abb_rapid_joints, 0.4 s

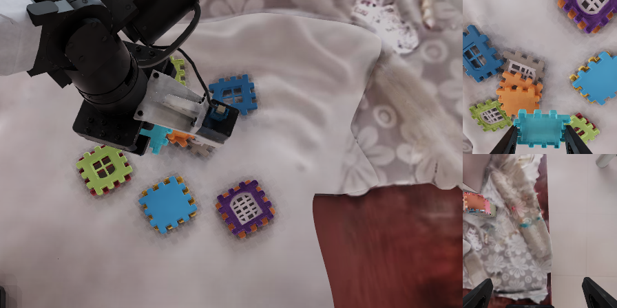R joints -12 76 98 -85 -7 -11, 270 -438 310, 45 2 -89, 1 -100 -2, 95. L joints -55 101 66 -50 2 61, 181 129 55, 3 -9 -100, -90 44 -6, 50. Camera -118 13 711, 36 4 -93, -11 -99 -9
T_ROB_R: MoveAbsJ [-12.2,76.4,97.7,-85.1,-6.9,-11.5], vmax, fine, tool0;
T_ROB_R: g_MoveTo 94.5;
T_ROB_L: MoveAbsJ [-55.2,100.6,66.0,-50.3,1.9,60.6], vmax, fine, tool0;
T_ROB_L: g_MoveTo 49.9;

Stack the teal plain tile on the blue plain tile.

T_ROB_R: g_MoveTo 94.6;
T_ROB_L: MoveAbsJ [-61.1,99.0,65.7,-53.7,-1.2,32.1], vmax, fine, tool0;
T_ROB_L: g_MoveTo 39.6;
